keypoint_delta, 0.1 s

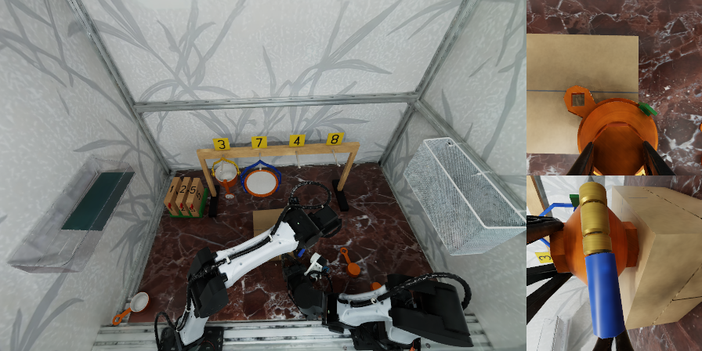R 49 744 274, -37 17 91, 6 98 -16, 0. L 85 698 336, -5 87 49, 99 -1 12, 42. Camera 869, -2 76 65, 100 3 0

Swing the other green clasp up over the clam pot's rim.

R501484507500500499500500500 L500501500460502493543501503
